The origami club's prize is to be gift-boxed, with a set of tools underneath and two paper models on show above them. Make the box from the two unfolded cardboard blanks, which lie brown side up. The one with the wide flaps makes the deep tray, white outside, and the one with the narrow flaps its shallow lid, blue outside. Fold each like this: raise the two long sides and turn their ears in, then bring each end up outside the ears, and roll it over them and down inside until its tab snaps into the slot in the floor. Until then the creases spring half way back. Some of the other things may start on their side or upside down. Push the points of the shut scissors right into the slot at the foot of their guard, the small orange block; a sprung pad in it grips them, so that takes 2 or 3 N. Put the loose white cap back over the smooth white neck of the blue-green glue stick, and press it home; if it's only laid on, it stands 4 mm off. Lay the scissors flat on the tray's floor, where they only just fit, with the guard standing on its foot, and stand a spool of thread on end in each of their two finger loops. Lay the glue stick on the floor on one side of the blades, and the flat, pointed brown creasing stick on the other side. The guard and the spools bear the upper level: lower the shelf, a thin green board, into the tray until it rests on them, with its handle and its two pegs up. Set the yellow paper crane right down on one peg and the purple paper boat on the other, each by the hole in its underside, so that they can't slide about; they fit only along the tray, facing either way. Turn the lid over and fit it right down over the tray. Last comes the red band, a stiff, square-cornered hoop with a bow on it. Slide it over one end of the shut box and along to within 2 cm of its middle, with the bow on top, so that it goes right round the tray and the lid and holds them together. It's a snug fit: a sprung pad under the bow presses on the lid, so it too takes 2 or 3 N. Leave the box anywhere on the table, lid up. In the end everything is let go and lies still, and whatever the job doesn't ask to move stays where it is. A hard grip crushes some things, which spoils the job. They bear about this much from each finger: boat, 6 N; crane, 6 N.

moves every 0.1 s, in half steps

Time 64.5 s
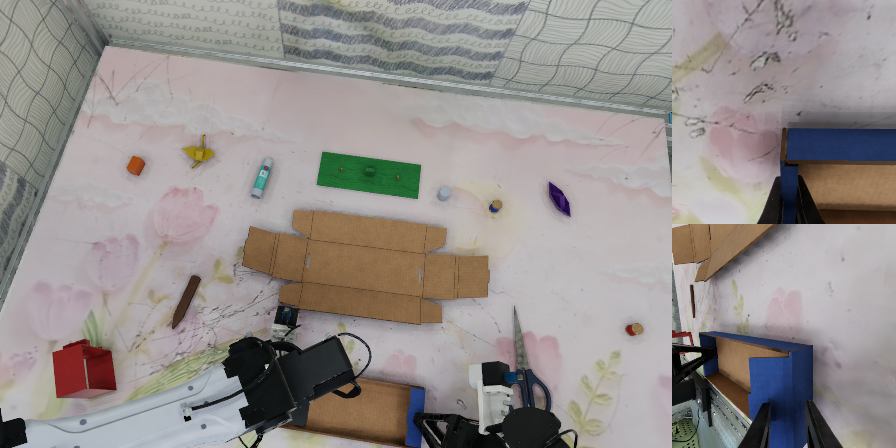C569 R536682243438568540570571488025 L482687252495600502599506485009

R484494504
R490494503
R492496501
R492496499
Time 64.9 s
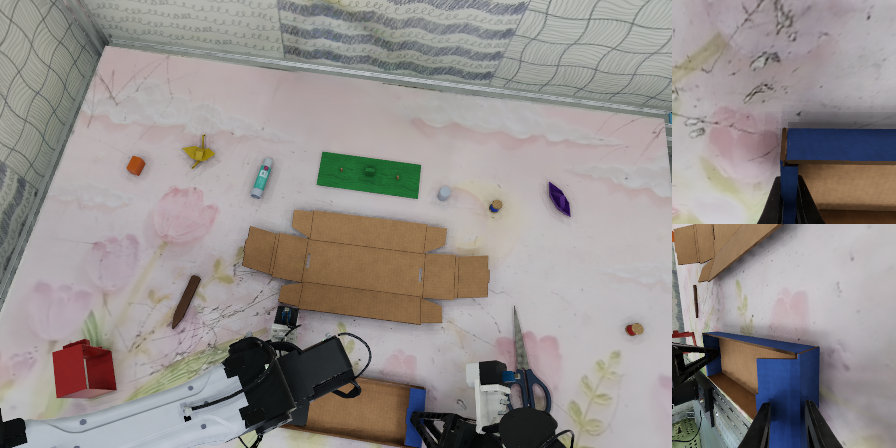C569 R535682244438567540569571488025 L482687252495600502599506485009

R494496499
R494496499
R494496501
R494496501
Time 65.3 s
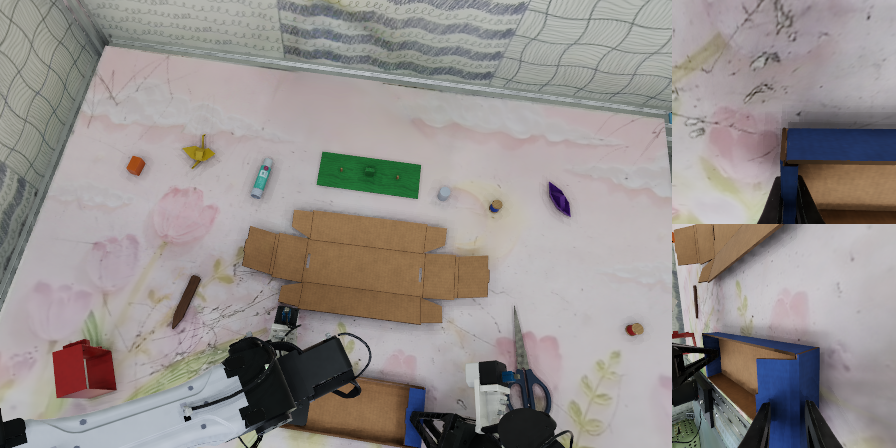C569 R535682244438567540569571488025 L482687252495600502599506485009

R496496501
R496496501
R496496501
R496496501
R496496501
R496496501
R496496501
R496496501
R494500501498500486500
R494506501495500468500
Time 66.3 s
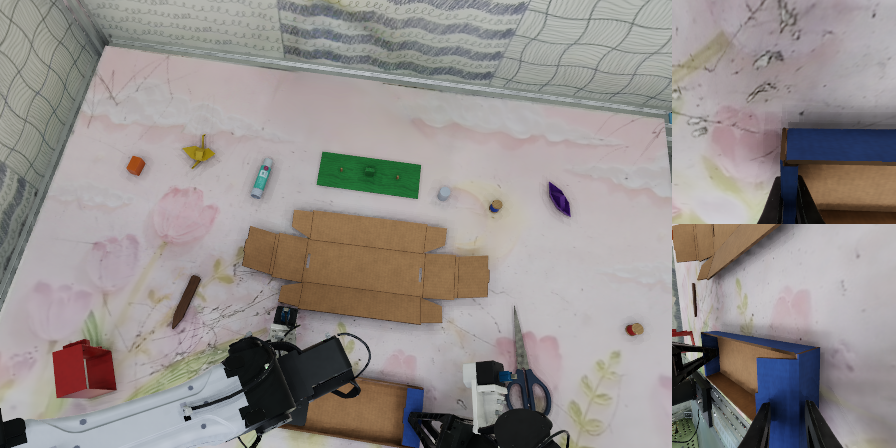C569 R534682243439569539571570489025 L481687251493600502599507485009

R496508503491502455500
R505510505490506447500 L509500503
R511512504490508445500 L512500502499498494500
R515514504491508443500 L514498502499498494500
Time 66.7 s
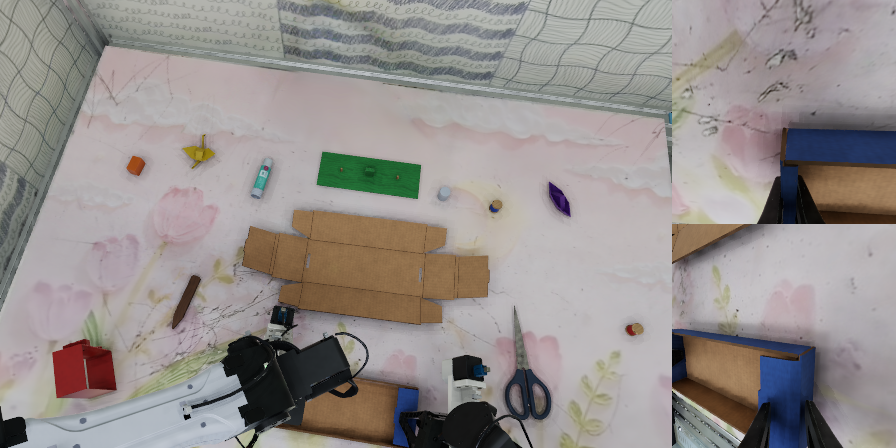C569 R532683243458584535587549489025 L480687252491600502598509485009

R514516502491508443500 L514498502499498494500
R516514502491508443500 L514498502499498494500
R518512501493508442500 L512498502
R518510501493508442500 L512498502
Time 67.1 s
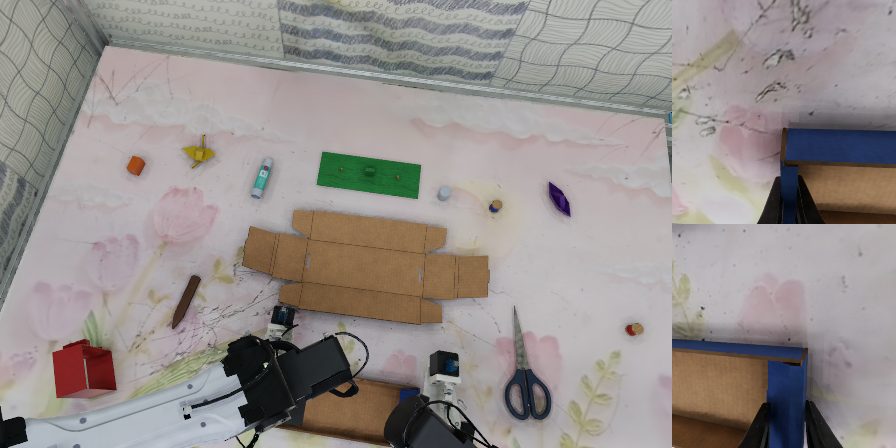C569 R532687243484594530597521487025 L480687252492600502599508485009

R518506501496508458500 L510498502
R518500501498508474500 L510498502
R518494501500506488500 L509498503
R514494502501504492500 L507498503
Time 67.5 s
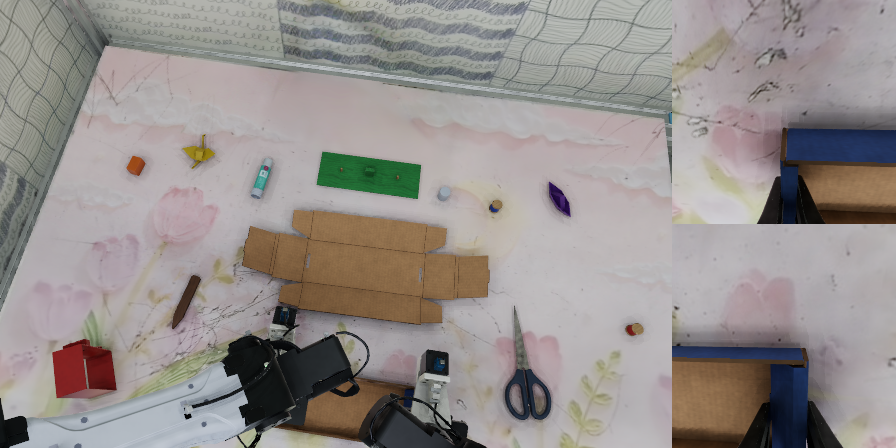C569 R533688243495596528599509486025 L481687251494600501599506485009

R510494502501504494500 L503498504
R509494503501504494500 L501498504
R507494503 L499498504
R503494504 L496498503
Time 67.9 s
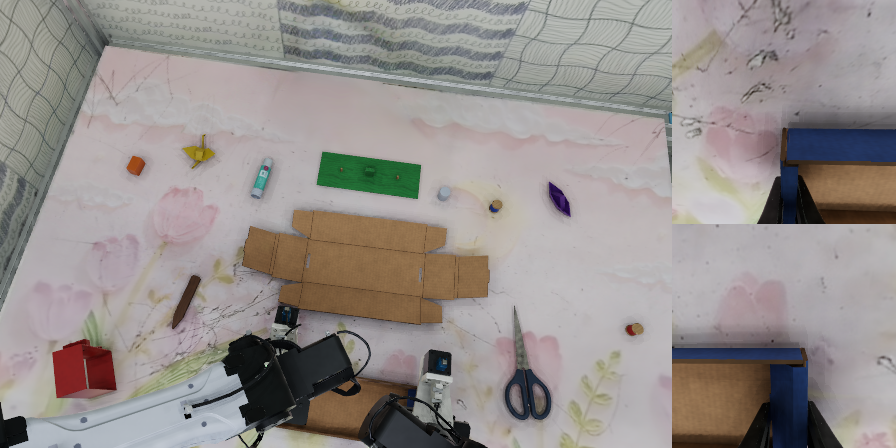C569 R534687243498596528598507484025 L482687251495600501599505485009

L494500503
L492500501
L492500501
L494500501
L494500499
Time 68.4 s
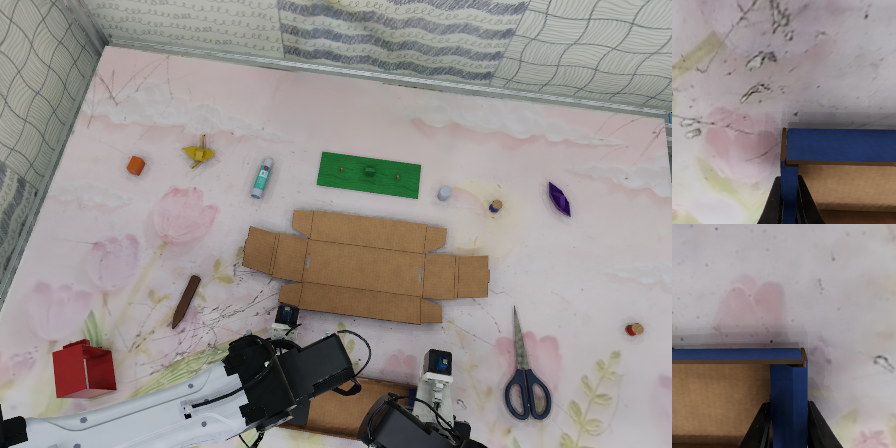C569 R534687243499596528598506484025 L483687251496600501599504485009

R504500499499500494494 L494500499
R508500499498500486494 L494500499
R510500499497500480488 L494500499
R512500498497500478489 L496500499
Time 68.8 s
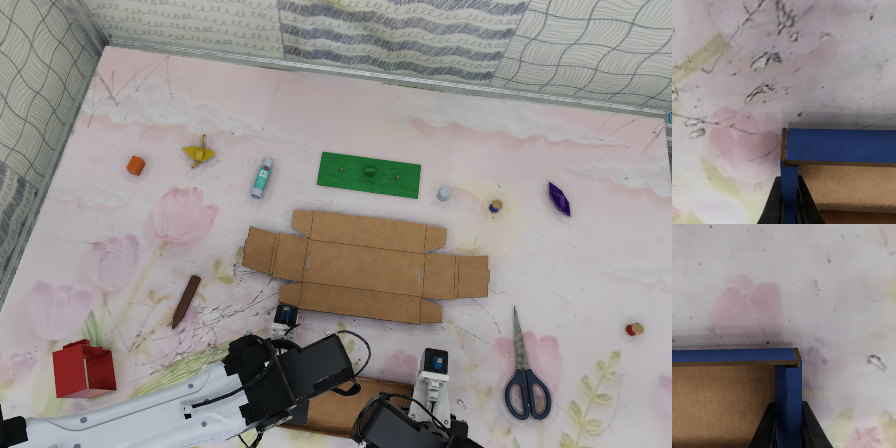C569 R535687243506596527599499484014 L482687252494600502599506485009

R512500498498500486491
R510500499499500492494
R508500499499500496495
R508500499499500496495
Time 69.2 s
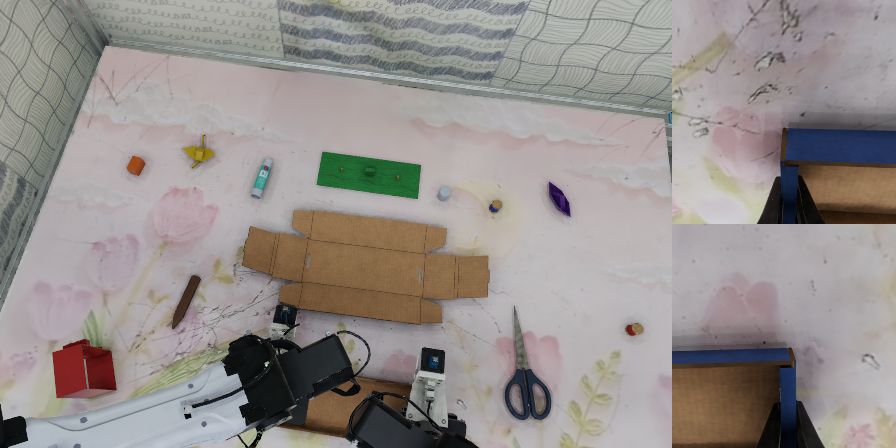C569 R535687243509596527599495484008 L482687252494600502599506486009

R506500499499500496495
R506500499500500498504
R506500499
R506500499
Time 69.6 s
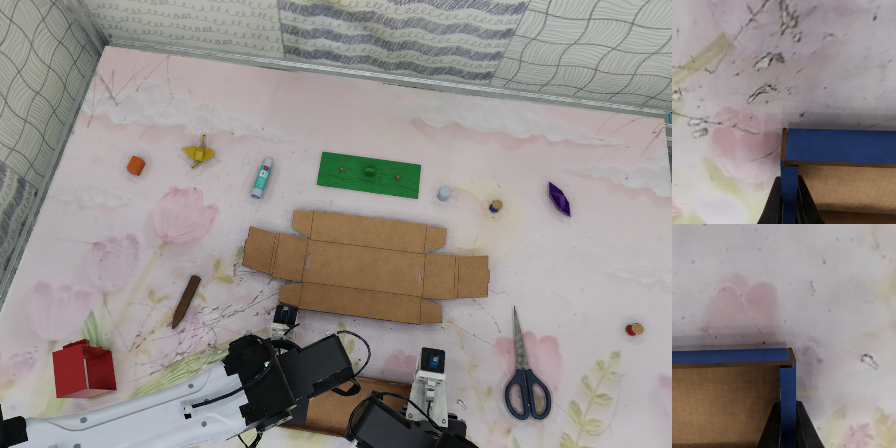C569 R535687243509596527599495484008 L482687252494600502599506486009

R506500499
R506500497
R506500497
R506500499
R506500497
R504500497500500500522 L500500500500500500522
R502500498500500500522 L500500500500500500522
R501470496500500500514 L495466495500502502515
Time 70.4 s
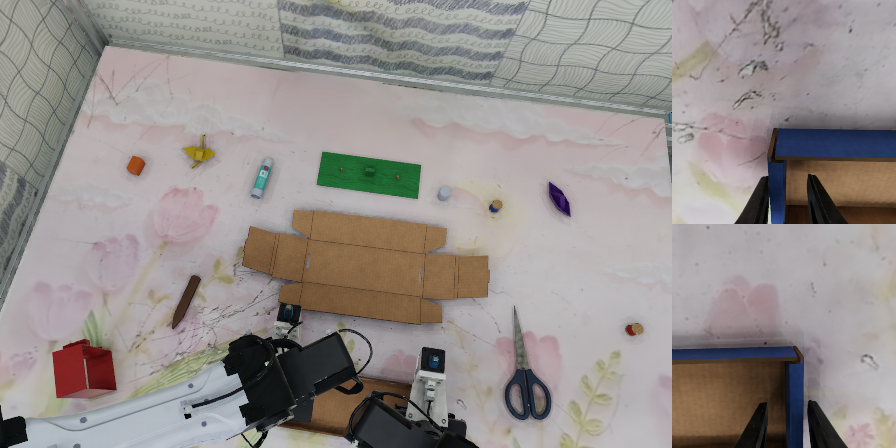C569 R535687243508596527599496484029 L484687252498600503599502487029

R503438491 L482430489497504507500
R503416495500494498500 L482412499499514504500
R510414497499490496500 L477408510500524500500
R517444518503464493500 L480440543507548491500
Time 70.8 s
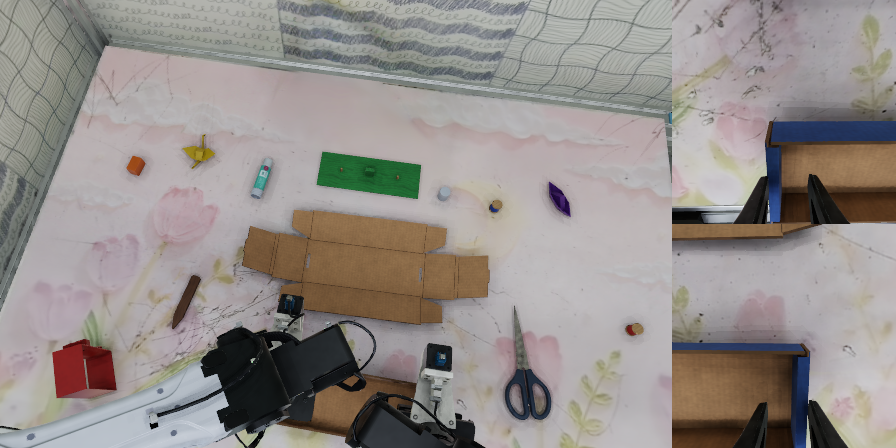C569 R534676244506596529599498485030 L486676254502600504599499485030

R521470543509442491500 L489468574509570480500
R525488559512424488500 L494486594515588476500
R520500566515412490500 L503492601518602471500
R512502567517402491500 L515492599519610465500
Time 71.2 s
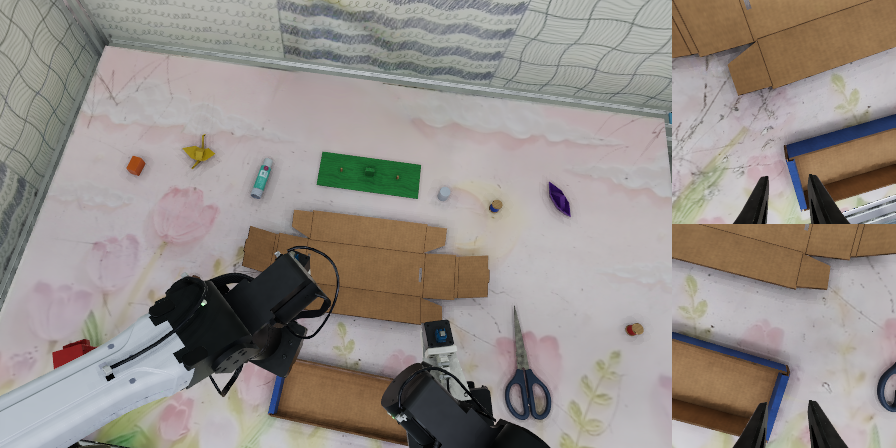C569 R539671253498593536599496516030 L484672272519598507588487454030

R503498570519398493500 L523492598521614462500
R497496571521394495500 L531492596522616460500
R491494572522392497500 L535490596522616458500
R491496572522390497500 L534488592522616456500
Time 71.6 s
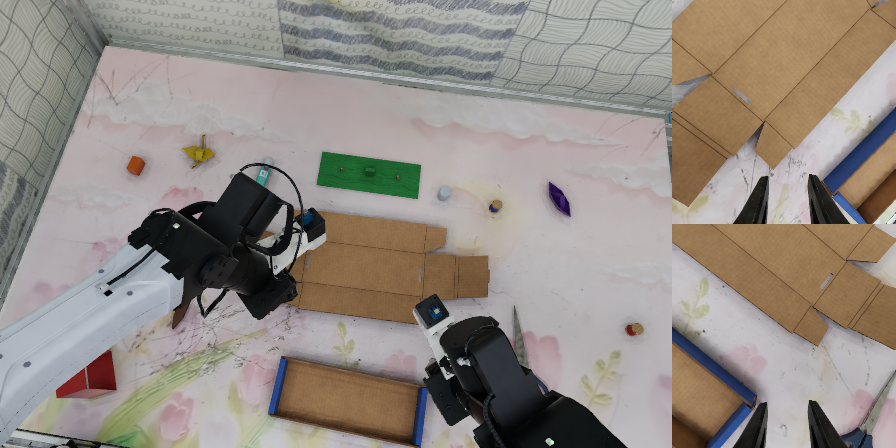C569 R543670265484590540583491555030 L487671292539592502555479419030

R488498571522390497500 L534486588521614454500
R485494573522388499500 L528490565518606459500
R481484578525388502500 L520492541513596464500
R480482568525396504500 L514494512506578471500
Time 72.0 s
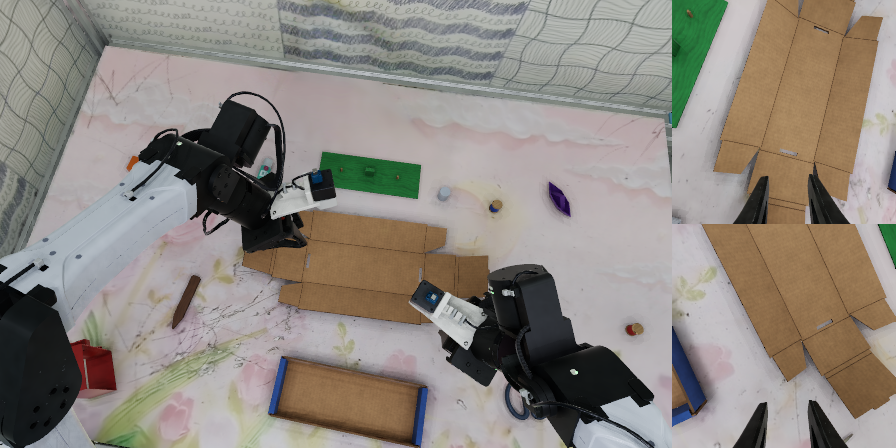C569 R546671275471589535555485582030 L491670309554584494516483403030

R480486554521406507500 L510496497500562476500
R480492531515424506500 L503498477496542484500
R482496517509440507500 L499502468493528491500
R484500500503460506500 L497502466489518494500
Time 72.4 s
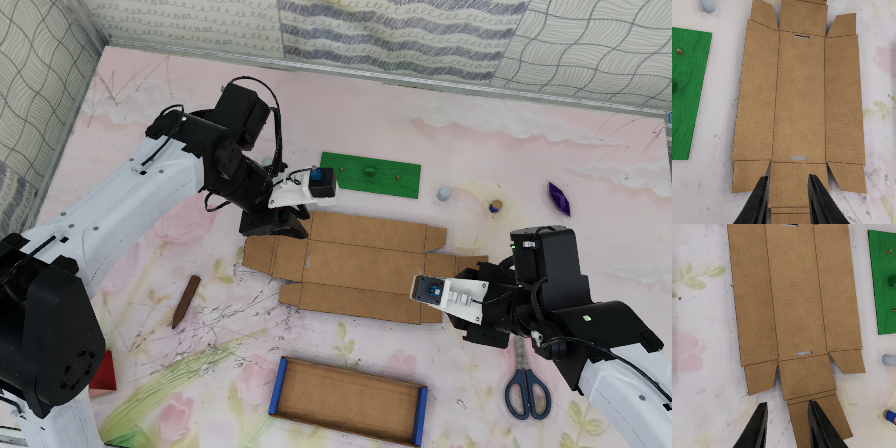C569 R546668285458586531520476595030 L493669312558580485493487401030

R485504492499474506500 L497504470489514496500
R486506488497484507500 L498504476489510496500
R488506490495490507500 L497506478490508498500
R491508491493492507500 L497506482491506497500
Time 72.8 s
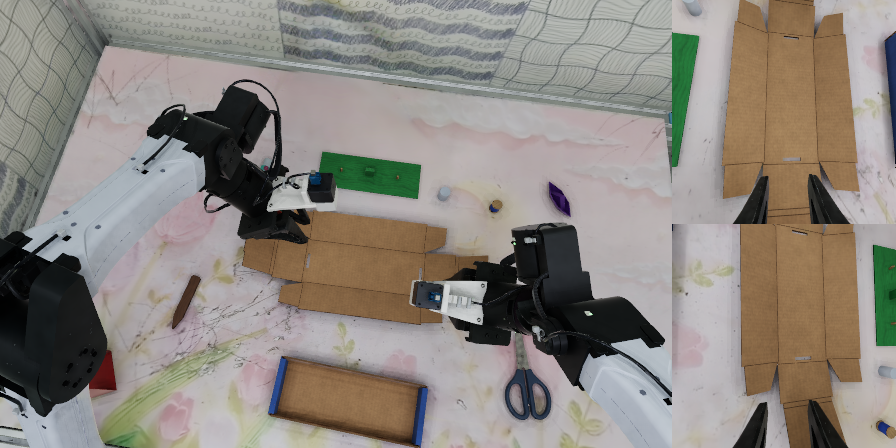C569 R545668284456585529513474596030 L493669310558579481489485402030

R491508491493494507500 L498502488494504499500
R493506493495496505500 L499500494
R495502497
hold
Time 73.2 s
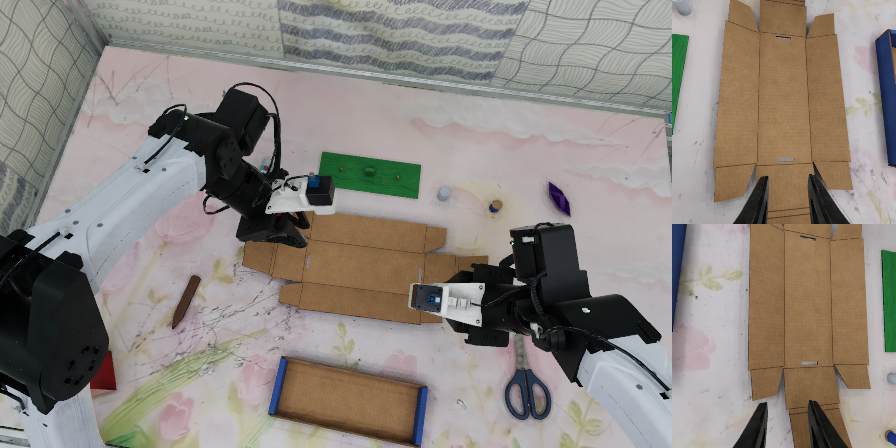C569 R544669283454585526512477597030 L493669309559578478487483402030

hold
hold
hold
hold
R477512493510498502500 L528508500500498498494
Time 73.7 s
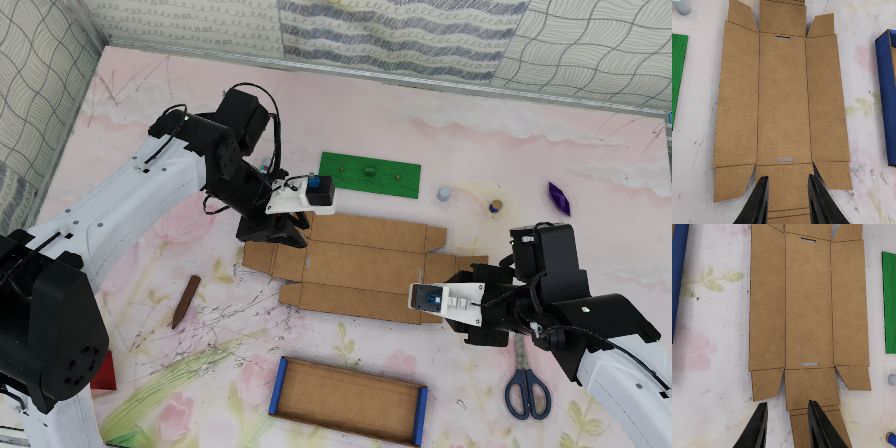C569 R544669283453584526512477597030 L493669309559578478487482402029

R454524487521498505500 L556516498497498496494
R438532481529498508500 L577522499495496495488
R429524484538498508500 L594522496495498493488
R432512504546502509500 L599520497495496493489
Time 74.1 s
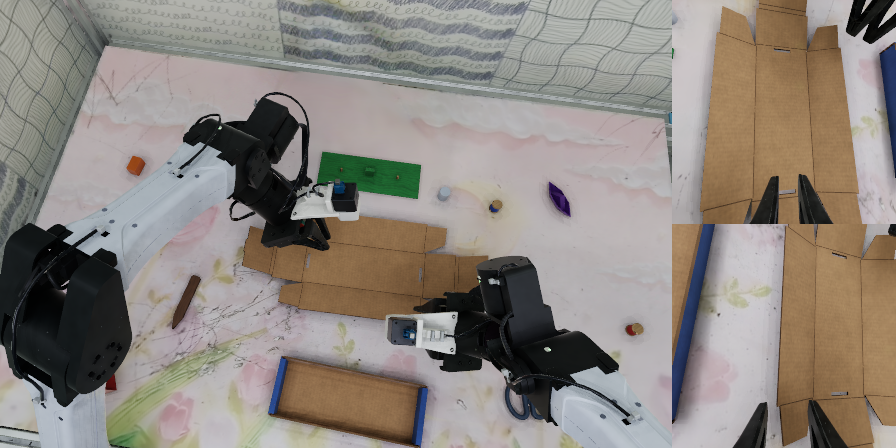C569 R535677276449581529506470595030 L503674307559577475486479403014

R436506516548506511500 L593516502497494492492
R453506525542508510500 L594514504497492492493
R469506535534510509500 L595516502497492490495
R481508537527512506500 L595516502497494490500
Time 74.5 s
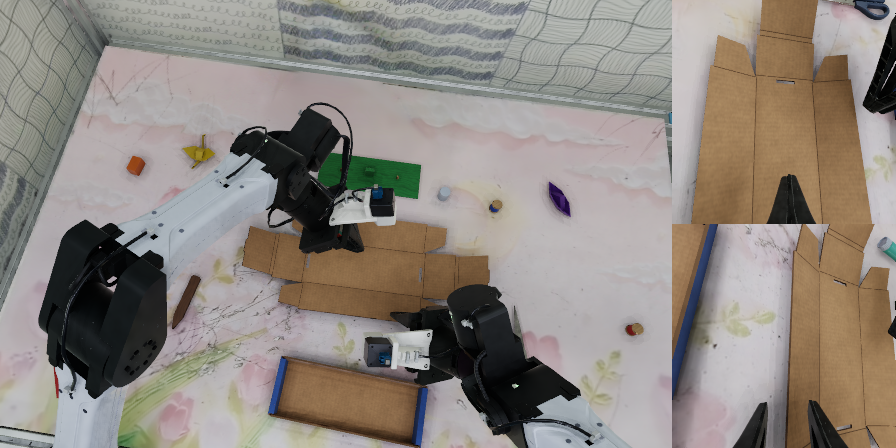C569 R527682276446574539507457590030 L516678306561575473487476404000

R491524532519510503500 L593522502495494491500
R495532523514508502500 L587522503495494493500
R499528522512508502500 L571518503497494492500
R500512516510508502500 L547524503499494494500
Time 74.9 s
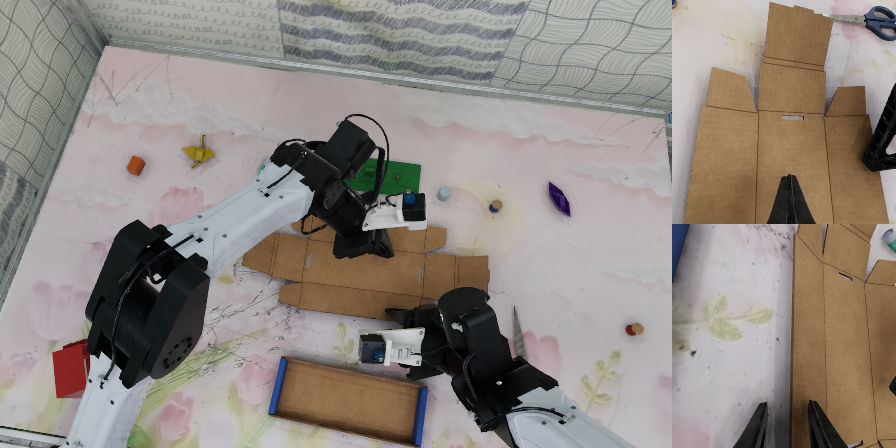C569 R526687278446573542508455589030 L528683305563573471487473404000

R500498514510506502500 L529528504501496494500
R502494512509506503500 L521530507501496496500
R503498508506506501500 L514526502
R503500504506506499500 L512528498
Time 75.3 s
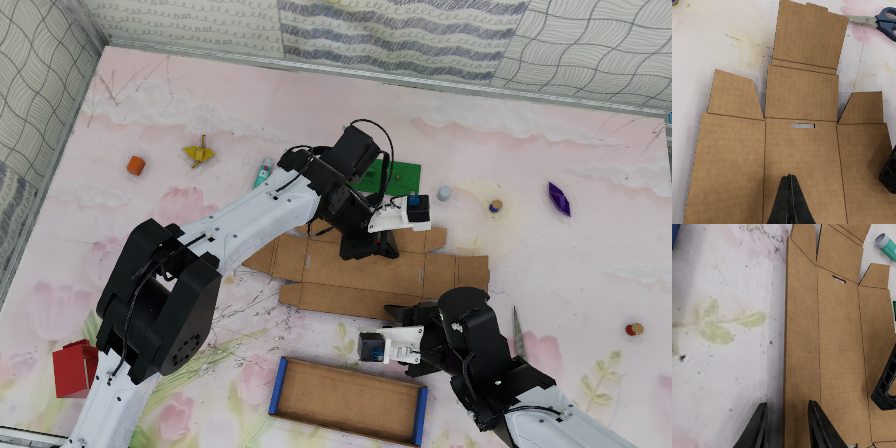C569 R526687280445571544508452588030 L530686307564572472488474404000

R502500502504506499500 L510526497
R505500503504506499500 L507528495
L507532493
L507532493
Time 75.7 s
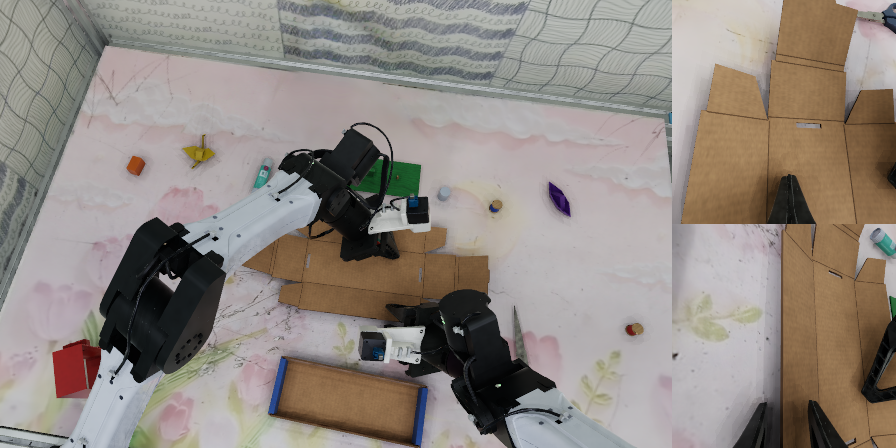C569 R526687280447571546510451587030 L530688307564572473488474404000

L507532495
L505528495
L505524493
L503524491
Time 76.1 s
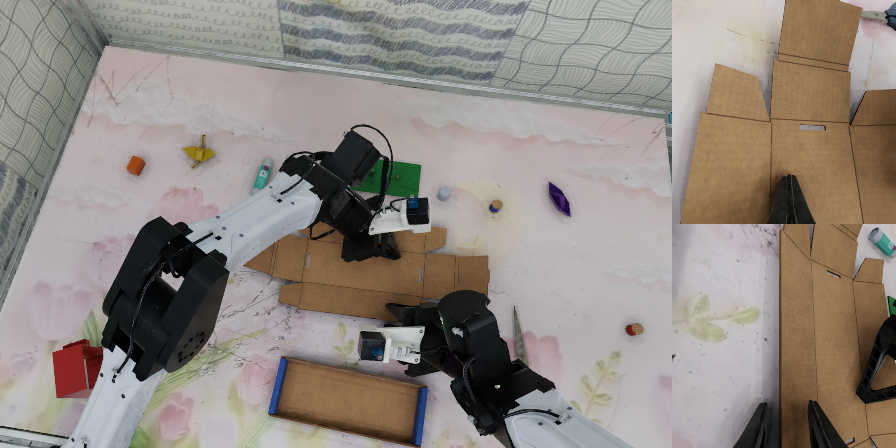C569 R526687280447571547511451586030 L531689307565571473488475404000

L501524492
L501524492
L501524492
L501522492
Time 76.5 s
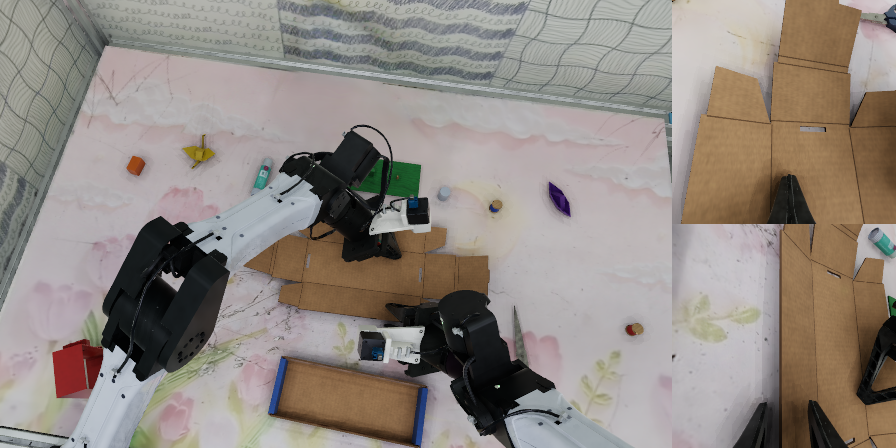C569 R526687280447571547511451586030 L531689307566570473487475404000

L499522492
L497522492
L495522493499500508500
L493522493499500508500
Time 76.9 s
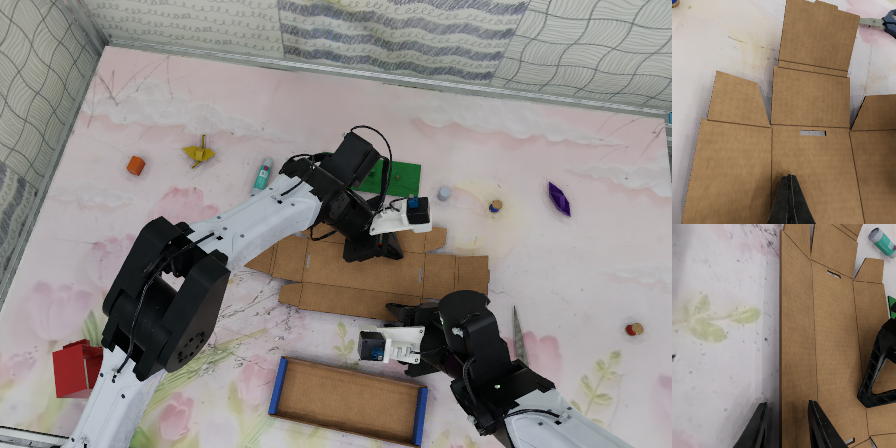C569 R526687280447571547511451586030 L532689307568569473487475404000

L493522493499500508500
L493520493499500508500
L493520493499500508500
L493520493499500508500
L493520493499500508500
L493520493499500508500
L493520493499500508500
L493520493499500508500
R501502508 L493520493499500508500
R503502520 L493520491499500508500
R504496526 L493520491499500508500
R501488530 L493520493499500508500
R503484530 L493520491499500508500
R504484530 L493520491499500508500
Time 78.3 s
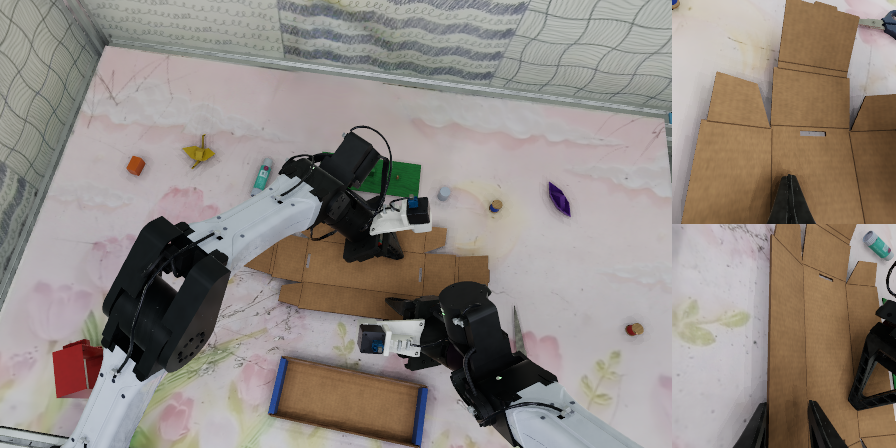C569 R526685282447571546510452587030 L532689307568568473487475404000

R506480538494500501500 L493520491499500508500
R505478546492500501500 L493520493499500508500
R504484540 L491520493499500508500
R505492536492500501500 L491520491500500510500
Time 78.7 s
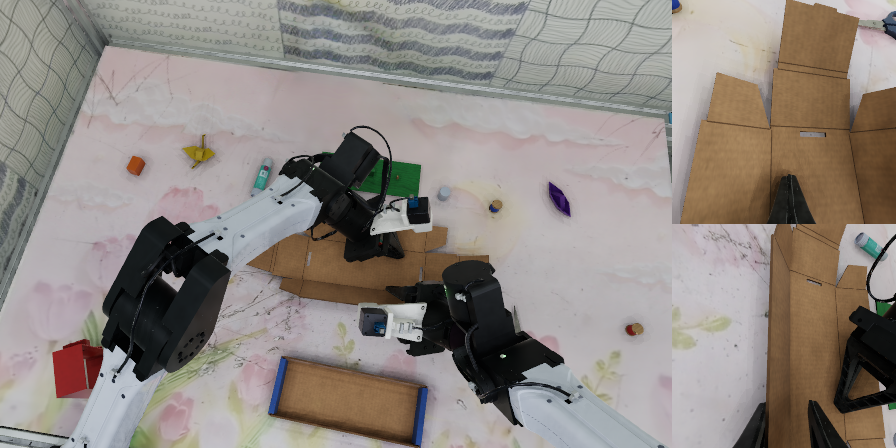C569 R526682286446572543511456589030 L532689307568568473487476404000

R509500531490500500500 L491520491500500510500
R509500533488500500500 L491520491498500510500
R507500533486500500500 L491520491498500510500
R508504529482500501500 L491520491498500510500
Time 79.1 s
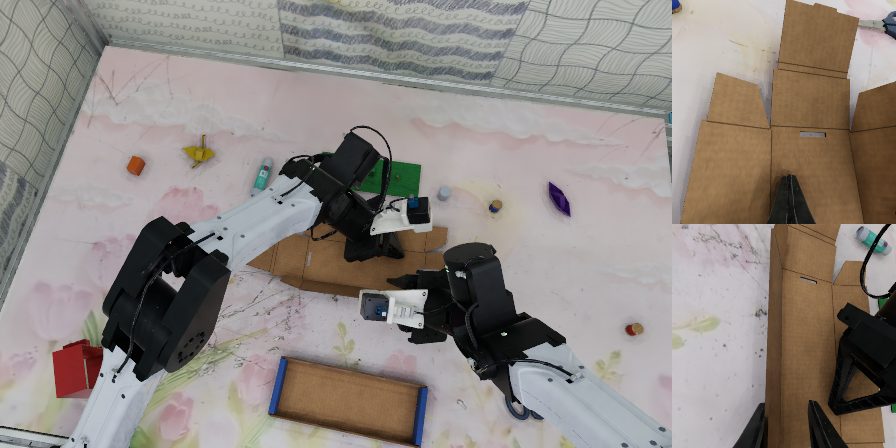C569 R526681289445575538511462592030 L532689307568568473487476404000

R508506529480500501500 L491520491498500510500
R508508523482500503500 L491520491498500510500
R506508515488500502500 L491518491500500510500
R506508513494500501500 L491520491498500510500
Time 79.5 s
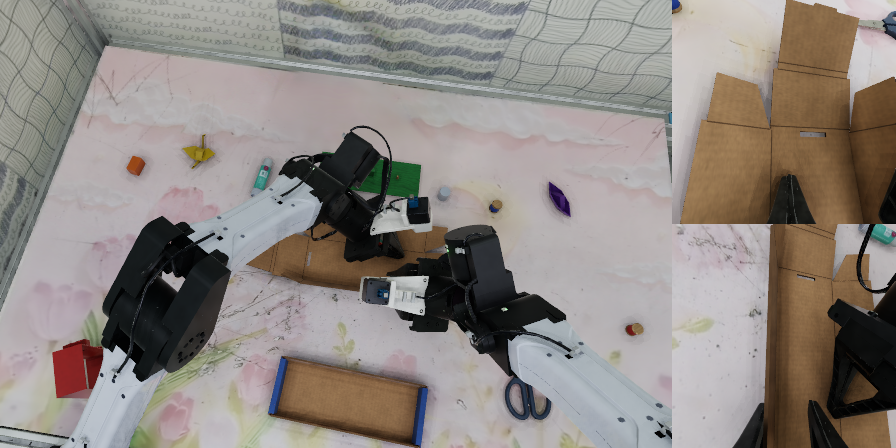C569 R527681291445577532511469594030 L532689307568568473487476404000

R506506513 L491520491498500510500
R506506513 L491520491498500510500
R506506513 L491520491498500510500
R506506513 L491520491498500510500
